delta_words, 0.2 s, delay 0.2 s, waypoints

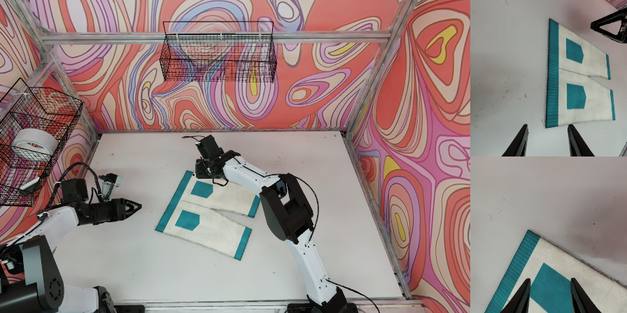R -116 807 594, -36 80 48, 93 30 20, 39. L -336 785 428, 59 63 49, 79 -57 -22, 40. Camera 887, 0 77 63, 100 0 0

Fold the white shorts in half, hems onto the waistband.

R right 34 up 7 near 8 tipaway 2 ccw 21 tipright 10 open 1 L left 5 up 6 away 7 tipaway 2 tipleft 2 open 1
